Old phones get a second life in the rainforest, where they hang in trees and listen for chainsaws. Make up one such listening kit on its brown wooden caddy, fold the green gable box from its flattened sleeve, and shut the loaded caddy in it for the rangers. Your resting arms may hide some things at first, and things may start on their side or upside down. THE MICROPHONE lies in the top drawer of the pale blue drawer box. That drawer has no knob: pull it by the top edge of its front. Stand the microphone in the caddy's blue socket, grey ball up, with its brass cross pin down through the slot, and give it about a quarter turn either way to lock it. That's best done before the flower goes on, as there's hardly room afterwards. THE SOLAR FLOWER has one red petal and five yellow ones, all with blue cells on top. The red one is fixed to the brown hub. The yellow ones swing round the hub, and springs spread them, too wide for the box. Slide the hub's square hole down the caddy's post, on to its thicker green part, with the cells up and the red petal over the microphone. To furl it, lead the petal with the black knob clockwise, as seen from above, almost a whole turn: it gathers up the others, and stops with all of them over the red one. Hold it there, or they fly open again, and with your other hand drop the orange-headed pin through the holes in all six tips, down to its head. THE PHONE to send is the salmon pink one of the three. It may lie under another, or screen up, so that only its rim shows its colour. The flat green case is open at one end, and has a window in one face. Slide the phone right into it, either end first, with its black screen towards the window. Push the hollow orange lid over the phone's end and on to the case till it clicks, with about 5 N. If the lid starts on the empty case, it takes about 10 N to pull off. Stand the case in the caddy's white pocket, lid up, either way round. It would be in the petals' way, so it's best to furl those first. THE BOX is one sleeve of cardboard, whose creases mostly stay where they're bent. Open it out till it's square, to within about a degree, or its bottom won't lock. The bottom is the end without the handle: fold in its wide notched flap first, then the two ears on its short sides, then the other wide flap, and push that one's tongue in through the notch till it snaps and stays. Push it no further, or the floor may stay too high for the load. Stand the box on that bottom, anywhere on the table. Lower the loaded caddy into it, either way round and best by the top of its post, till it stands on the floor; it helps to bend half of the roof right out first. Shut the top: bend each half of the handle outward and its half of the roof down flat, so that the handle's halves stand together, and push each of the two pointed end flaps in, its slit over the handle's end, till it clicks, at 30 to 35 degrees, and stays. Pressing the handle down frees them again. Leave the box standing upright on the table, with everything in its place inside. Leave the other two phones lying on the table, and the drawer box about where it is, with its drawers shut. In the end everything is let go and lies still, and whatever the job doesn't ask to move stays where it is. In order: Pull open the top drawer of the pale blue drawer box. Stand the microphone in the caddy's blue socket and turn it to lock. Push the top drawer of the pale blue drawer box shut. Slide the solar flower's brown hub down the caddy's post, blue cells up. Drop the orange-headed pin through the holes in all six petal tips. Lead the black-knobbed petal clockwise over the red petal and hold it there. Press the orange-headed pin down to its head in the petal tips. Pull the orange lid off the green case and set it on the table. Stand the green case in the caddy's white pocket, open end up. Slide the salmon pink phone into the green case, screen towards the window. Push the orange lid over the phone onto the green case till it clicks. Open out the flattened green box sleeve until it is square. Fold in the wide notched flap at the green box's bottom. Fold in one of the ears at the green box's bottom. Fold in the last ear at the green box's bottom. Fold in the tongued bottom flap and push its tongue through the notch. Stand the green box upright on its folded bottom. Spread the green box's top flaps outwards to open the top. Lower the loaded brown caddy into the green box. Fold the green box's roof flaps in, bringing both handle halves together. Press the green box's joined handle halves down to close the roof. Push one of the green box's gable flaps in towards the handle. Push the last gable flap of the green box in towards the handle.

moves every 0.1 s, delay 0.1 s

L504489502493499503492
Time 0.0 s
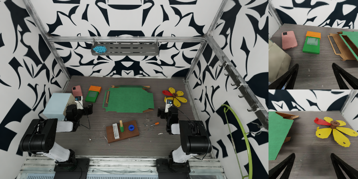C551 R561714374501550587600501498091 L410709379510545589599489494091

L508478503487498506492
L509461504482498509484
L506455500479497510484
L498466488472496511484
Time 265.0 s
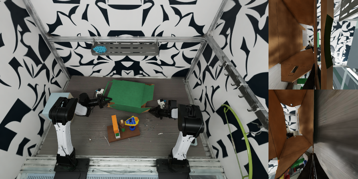C551 R529719369419547536547588490002 L460696382598500521500400501002

R499503492
R499502494
R499502494
R499502494
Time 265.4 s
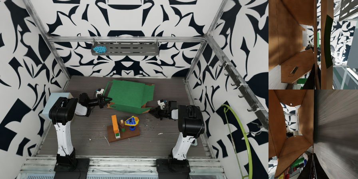C551 R529719367419547536547588490002 L460696382598500521500400501002

R499502495
R499503496
R499502496
R499502496
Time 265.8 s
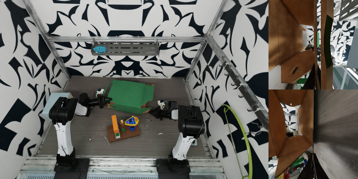C551 R529719367419547536547588490002 L460696382598500521500400501002

R499502496
R499502497
R499502498
R499502498
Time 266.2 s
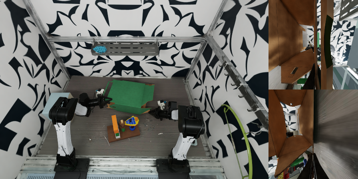C551 R529719367419547536547588490002 L460696382598500521500400501002

R499502498
R499502498
R499502498
R499501498
R499501498
R499501499
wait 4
R499501498
R499501497
R499501497
R499501496
R499501496
R499501496
R500500498
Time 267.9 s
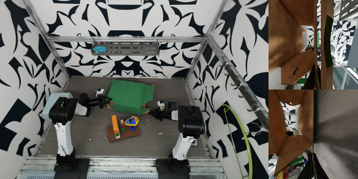C551 R528720365419546535546588490002 L460696382598500521500400501002

hold
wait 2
R500500499
R500500498
R500500498
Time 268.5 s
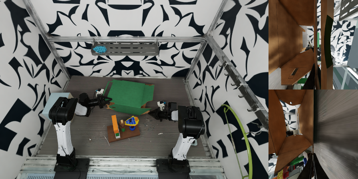C551 R528719365419546535546588490002 L460696382598500521500400501002

R500500498
hold
hold
hold
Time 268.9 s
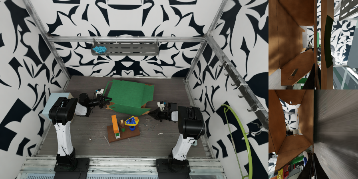C551 R528719364419547535546588490002 L460696382598500520500400501002

hold
R500500501500500500514
R500500501500500500514
R500498502501500501511
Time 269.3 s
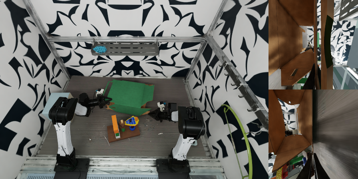C551 R528721362420549534548587488009 L459696382598500521500400501002

R500492509505500502500
R500490512506500502500 L503501499
R500490511505500502500 L502501499
R500491510504500502500 L502501499
